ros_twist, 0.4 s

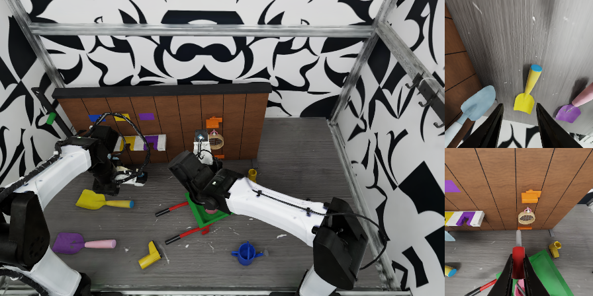R 339 -16 238, 86 3 -51, 4 -100 0, 16. L 327 272 110, 16 3 -99, -99 0 -16, 54. Camera -127 -58 870, 63 -2 -78, 0 -100 2

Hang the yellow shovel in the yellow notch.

right_twist: {linear: {x: 0.000, y: 0.000, z: 0.000}, angular: {x: 0.00, y: 0.00, z: 0.00}}
right_gripper: {position: 0.002}
left_twist: {linear: {x: 0.006, y: -0.004, z: -0.046}, angular: {x: 0.05, y: 0.12, z: -0.17}}
left_gripper: {position: 0.054}
